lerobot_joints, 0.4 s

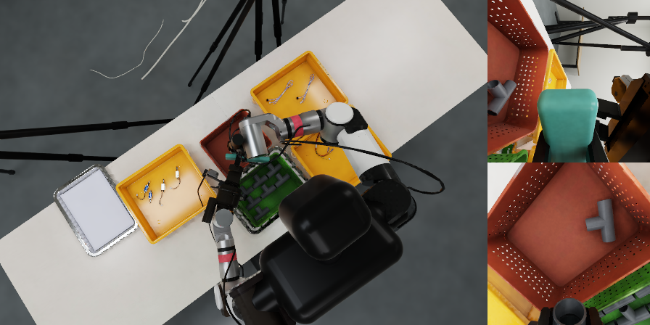R joints -84 -35 58 -89 -63 84 20, 394 -20 178, 10 9 -99, -64 -76 -13, 22. L joints -13 23 -18 -102 92 25 79, 365 23 176, 75 -64 -17, 13 -11 98, 28. Camera 244 81 1271, 9 -6 -99, -58 -81 0
{"right_j1.pos": -83.8, "right_j2.pos": -34.9, "right_j3.pos": 57.9, "right_j4.pos": -89.1, "right_j5.pos": -63.3, "right_j6.pos": 83.9, "right_j7.pos": 19.7, "right_grip.pos": 53, "left_j1.pos": -13.0, "left_j2.pos": 23.4, "left_j3.pos": -17.6, "left_j4.pos": -102.3, "left_j5.pos": 91.5, "left_j6.pos": 25.4, "left_j7.pos": 79.3, "left_grip.pos": 66}

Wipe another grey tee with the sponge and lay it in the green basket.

{"right_j1.pos": -83.8, "right_j2.pos": -34.9, "right_j3.pos": 57.9, "right_j4.pos": -89.1, "right_j5.pos": -63.2, "right_j6.pos": 83.9, "right_j7.pos": 19.7, "right_grip.pos": 0, "left_j1.pos": -13.6, "left_j2.pos": 23.7, "left_j3.pos": -16.5, "left_j4.pos": -101.3, "left_j5.pos": 93.1, "left_j6.pos": 26.4, "left_j7.pos": 80.3, "left_grip.pos": 0}
